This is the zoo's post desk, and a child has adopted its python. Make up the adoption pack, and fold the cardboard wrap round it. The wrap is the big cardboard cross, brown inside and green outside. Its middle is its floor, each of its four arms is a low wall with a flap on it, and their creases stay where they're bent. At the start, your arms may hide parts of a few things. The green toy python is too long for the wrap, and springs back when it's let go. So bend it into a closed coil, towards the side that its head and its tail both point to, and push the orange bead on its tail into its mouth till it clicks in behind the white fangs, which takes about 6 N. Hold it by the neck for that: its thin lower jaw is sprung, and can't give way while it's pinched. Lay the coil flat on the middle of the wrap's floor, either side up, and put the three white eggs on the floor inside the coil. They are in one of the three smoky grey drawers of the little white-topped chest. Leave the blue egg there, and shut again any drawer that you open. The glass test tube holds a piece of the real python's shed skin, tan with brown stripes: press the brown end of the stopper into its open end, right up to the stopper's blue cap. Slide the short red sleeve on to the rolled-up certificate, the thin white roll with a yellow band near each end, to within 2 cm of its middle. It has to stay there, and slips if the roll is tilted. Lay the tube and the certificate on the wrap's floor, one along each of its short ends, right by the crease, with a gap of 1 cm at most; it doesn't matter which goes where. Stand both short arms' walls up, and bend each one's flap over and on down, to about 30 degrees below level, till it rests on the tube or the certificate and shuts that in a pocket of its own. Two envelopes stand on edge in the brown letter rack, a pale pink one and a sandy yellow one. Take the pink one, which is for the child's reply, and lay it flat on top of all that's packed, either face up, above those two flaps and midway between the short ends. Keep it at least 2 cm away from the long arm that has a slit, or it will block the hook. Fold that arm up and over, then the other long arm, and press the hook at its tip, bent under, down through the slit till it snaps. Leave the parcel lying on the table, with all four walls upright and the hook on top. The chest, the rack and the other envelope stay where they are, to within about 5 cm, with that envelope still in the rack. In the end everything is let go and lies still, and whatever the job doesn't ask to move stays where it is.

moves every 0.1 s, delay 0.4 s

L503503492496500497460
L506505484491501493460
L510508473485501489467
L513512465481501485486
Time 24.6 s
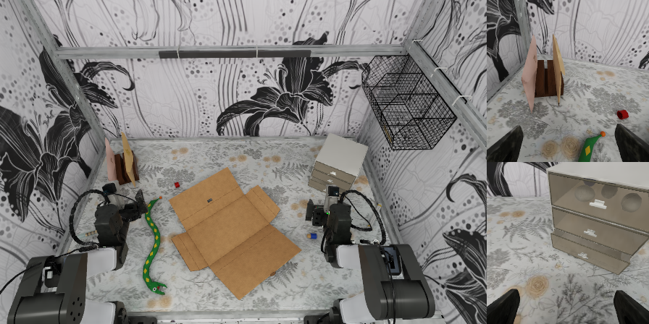C551 R572709373508540591600498493093 L404697375484524596598490519092

L514522460476501483493
L515529458472501481500
L516529458470501481500
L516526457471500481500
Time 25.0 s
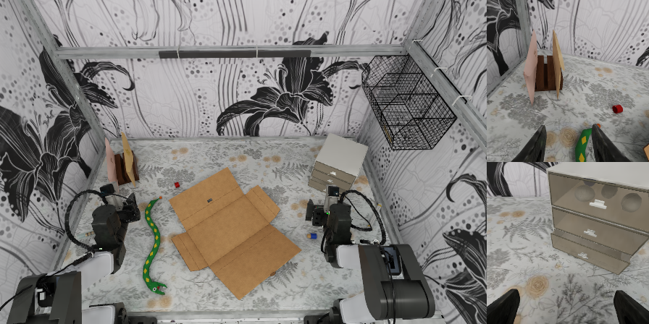C551 R572709373508540591600498493093 L405695369486531594597485519040

L515523455471499481500
L514523453471498481500
L514521453471498481500
L515519452472498482500
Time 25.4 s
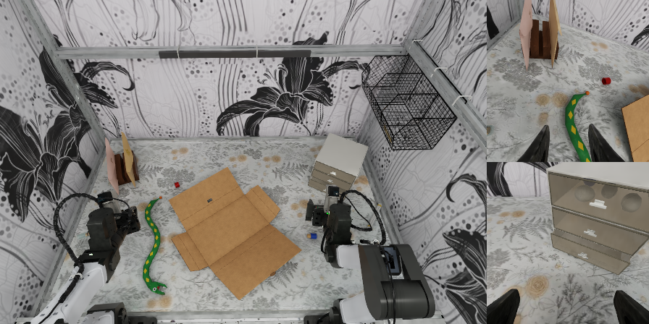C551 R572709373508540591600498493093 L410700357495554584594474522040

L517517452472498482500
L518514452473498482500
L517513452473497483500
L517512451473497483500
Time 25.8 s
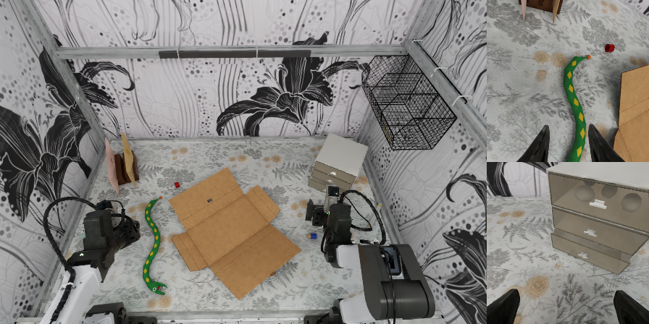C551 R572709373508540591600498493093 L413706345505574567589466531040

L518511451472497484500
L518511451472496484500
L518509452472496484500
L518509451471496485500
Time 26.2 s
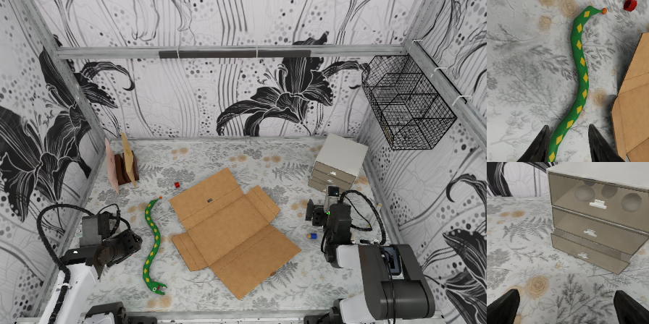C551 R572709373508540591600498493093 L418710333516586548582461542040

L516506457475496487500
L514502463479497489500
L510499475486497492500
L507497483491498494500
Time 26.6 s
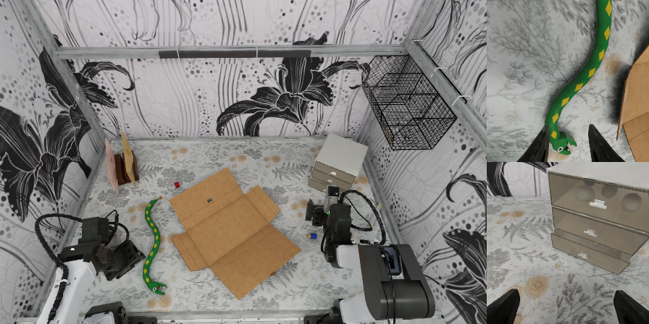C551 R572709373508540591600498493093 L422714320527593526576463554040

L505496489494499496500
L504496491495499497500
L504497492496499498500
L503496492496499498500
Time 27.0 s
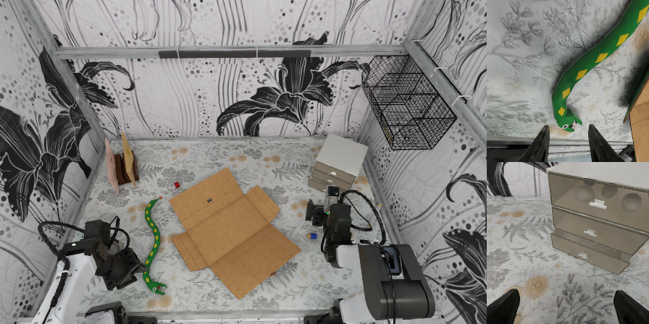C551 R572709373508540591600498493093 L424716313534593512572466560040

L503497494497499498500
L502497496
L501498498
hold
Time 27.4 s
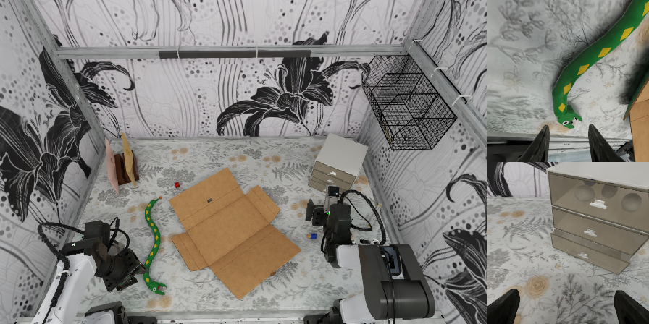C551 R572709373508540591600498493093 L425715312535593511572466561040

hold
hold
hold
L498510503501501500500
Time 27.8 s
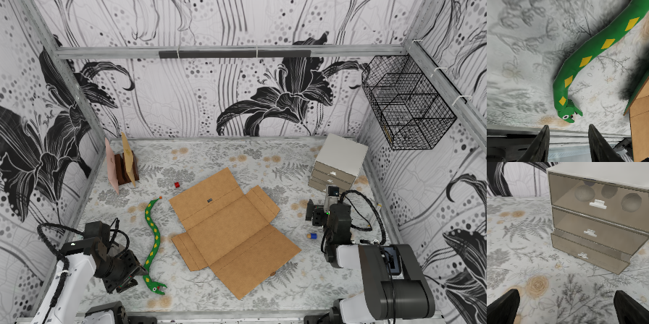C551 R572709373508540591600498493093 L426715311536593509571466562040

L497519505
L496523505500502500500
L499525503
L501523503501503501500
L502520502502503501500
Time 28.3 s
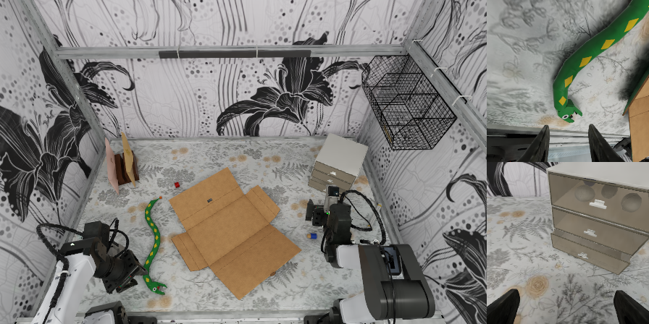C551 R572709373508540591600498493093 L425715312536593511570465562040

L502516502503503501500
L502514501
L504515500
L504516499
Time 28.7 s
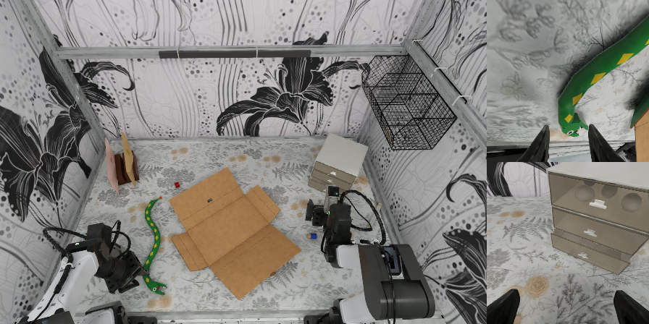C551 R572709373508540591600498493093 L425721312537593508570466563040

L505516498
L504514498
L503511498
L502508498
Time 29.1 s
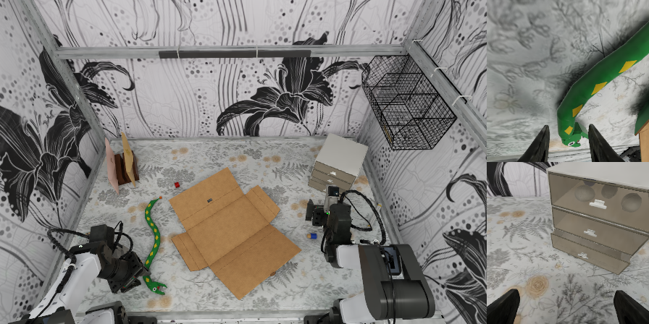C551 R572709373508540591600498493093 L425724313536593510571465561040

L502507497
L502507495
L502507495
L501506496
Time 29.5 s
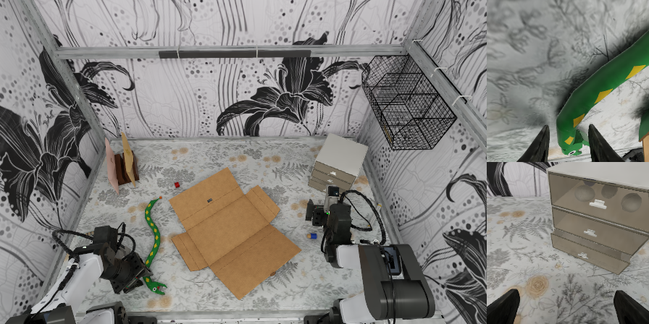C551 R572709373508540591600498493093 L426726314536593511571465561040

L501505497
L501504497
L501504497
L501504497
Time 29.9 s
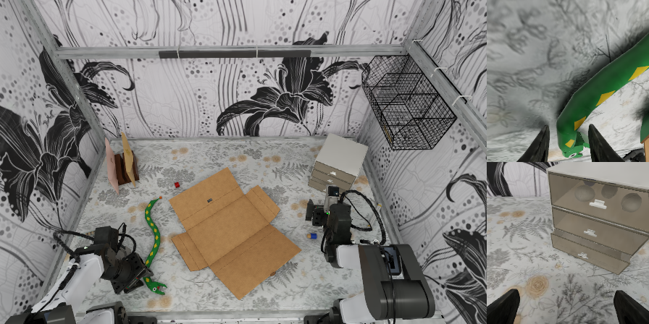C551 R572709373508540591600498493093 L426726314536593510571465561039

L501504497
L501504497
L501504497
L501504497
L501504497
L501504497
R498498499497499496460 L501504497499501500460
R496496498494497492460 L501504497499501500460
R495491497490495487475 L500503497499500500480
R492486497488493484494 L499503497498500501480
R491488495485492482500 L499503497498500501480
R492495491481492480500 L499502497
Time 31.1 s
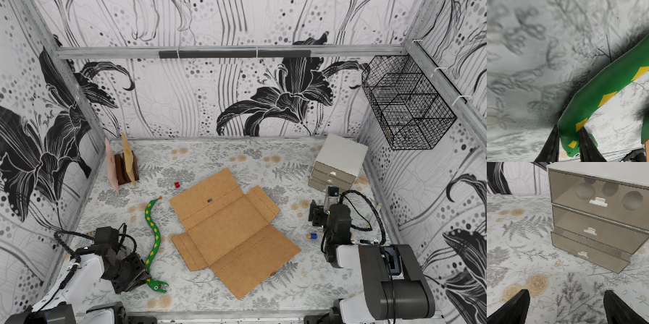C551 R572711372508543590600495494054 L426727314537592510571465561020

R493501488479491480500 L499488497
R494501487478491480500 L499474497
R495499486479490480500 L500459496499501501490
R494497486480489480500 L501447499
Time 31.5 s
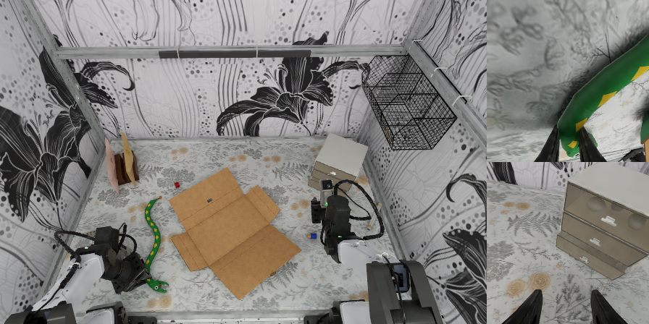C551 R569704373507550586598480503048 L426727314537592510571465561020

R494496485480488481500 L509440504503505502490
R494495485480487481500 L517440504503509503490
R494494485480487482500 L531451503502515503490
R494496485479486483500 L537462505502518503490
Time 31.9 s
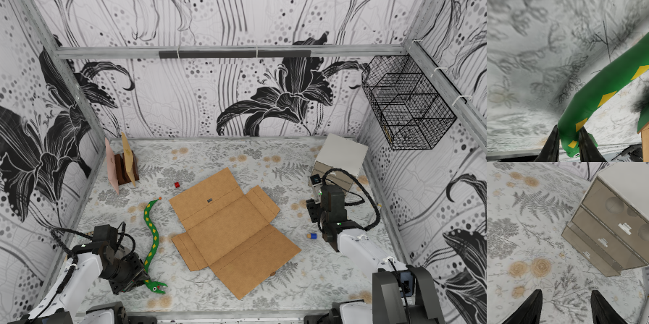C551 R566702372509564577592464519048 L426719312536593508571467562020

R494500484478485483500 L542472507501520503490
R494501483478485483500 L542475512502519503490
R494500482478484484500 L543476516504519502490
R494498482478484485500 L544476518506520501490
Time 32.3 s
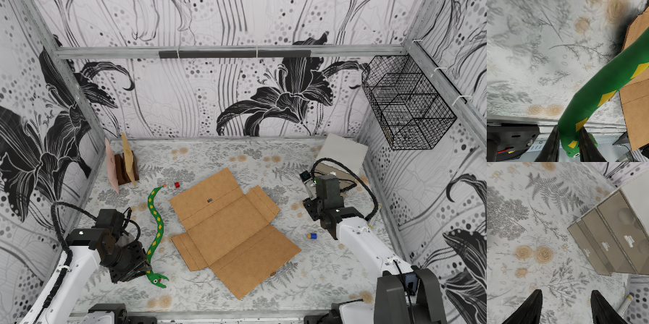C551 R563698370510573568581455537048 L435705313534594503583468546020

R495497483478483485500 L545477519506521499490
R494496482478482486500 L546480519506522498490
R494497481478482487500 L546482518505523497490
R494497480477481487500 L547484517505525497490
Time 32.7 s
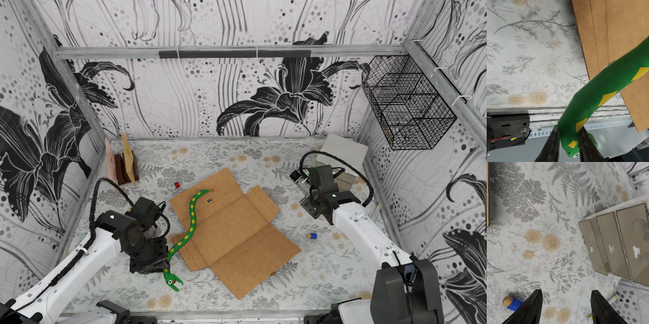C551 R560696368512583555567453557048 L449701314529595491593474524020

R494496480477481488500 L548485517505526496490
R493496479477480489500 L548487515504527495490
R493496478476480490500 L547489514503527494490
R493496477476480491500 L547490513502528493490
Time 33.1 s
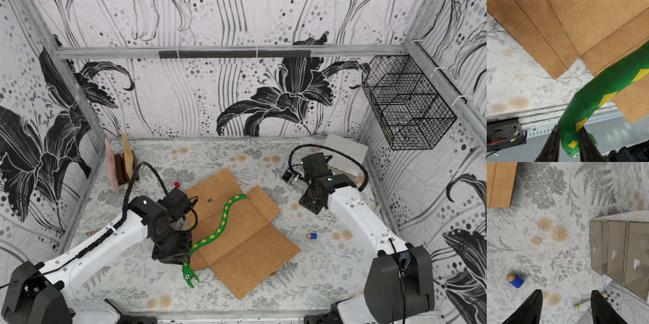C551 R558692367513590543551457575048 L464699318525595484597475502020

R493496477476479492500 L548490511501529492490
R493495476475479493500 L549490509500529491490
R493495475475479494500 L541489506500525491490
R492494475474479495500 L533489504499521491490
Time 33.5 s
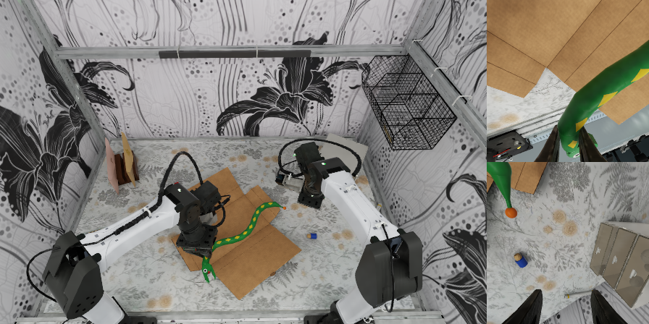C551 R555689366516594530532467589048 L479699322520595478594474477020

R494496474476481496500 L519488501499514493490
R495497475479484497500 L511487500499509494490
R498499475483489498500 L506486499499505495490
R499500479487493498500 L505486500500504495490
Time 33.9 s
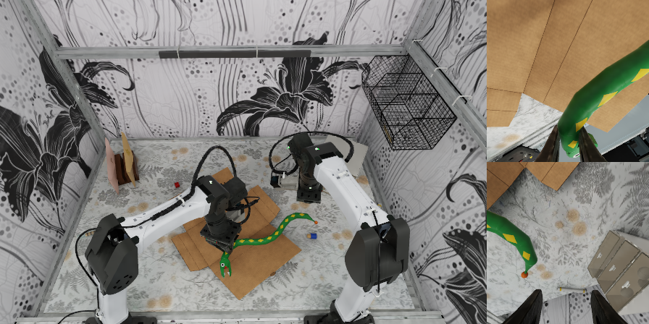C551 R552686365517597517512481597048 L492701325518594472584471455020

R499501482490496499500 L507487501500503494490
R499502485492498499500 L507488501500503494490
R499502487493498499500 L506489501500502495490
R499502487493498499500 L504493501500501496490
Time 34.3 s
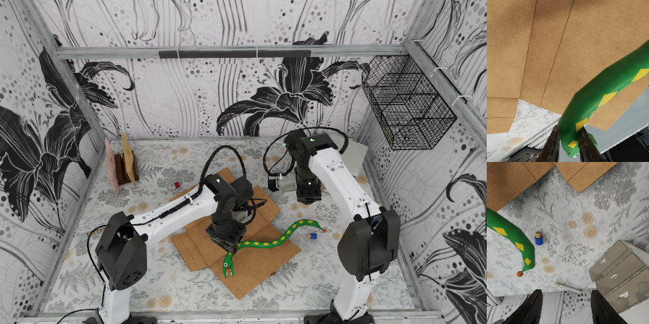C551 R551685362517598508501492600048 L493701325516594470581470450020

R499502489494499499500 L501496501
R500501492495500499500
R500500496 L499499501
L499499502
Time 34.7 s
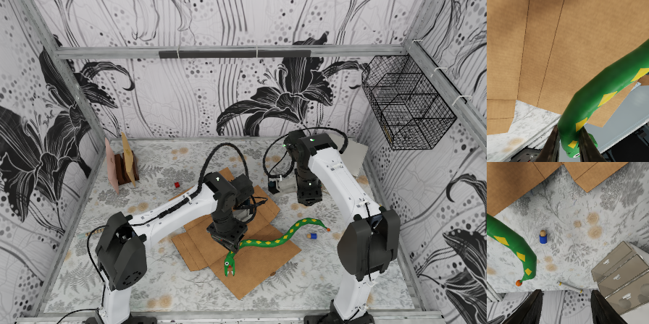C551 R551685361518598505499495600048 L495698325520593470579467448020

L499499502
hold
hold
hold
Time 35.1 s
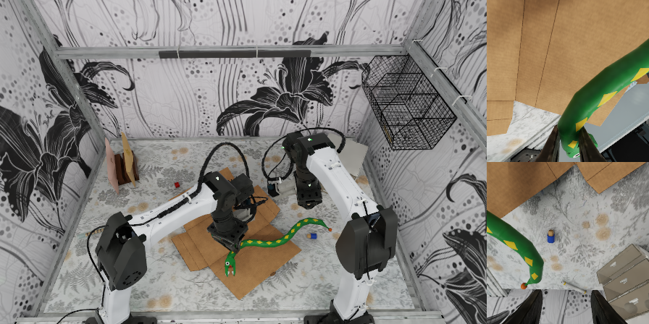C551 R551686359518598501498500600048 L495698324520593469578466448020

hold
hold
hold
hold
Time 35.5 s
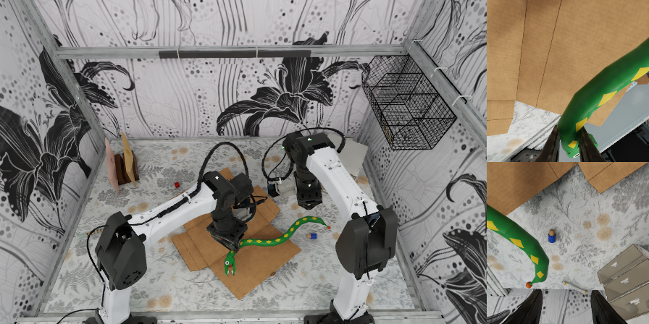C551 R551686358519598500498500600048 L495698325521593469578466448020

R504502493501504501500
R507504485501508501500
R511508476501512501500
R514505473502514501500
R512507482504511501500
R509512491504508501500
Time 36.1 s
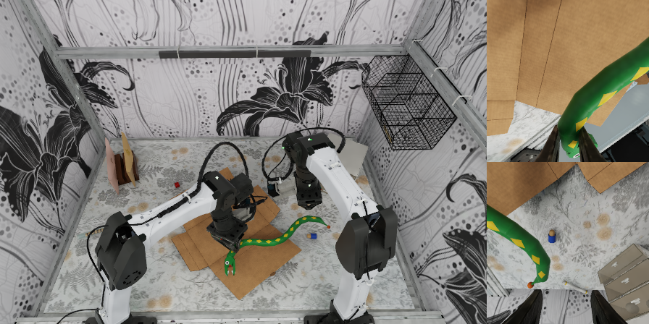C551 R551687357519598498501502600048 L495698325521593469578466448020

R506511498504505501500
R504512501504503501500
R504510502504502502500
R505510501504502501500
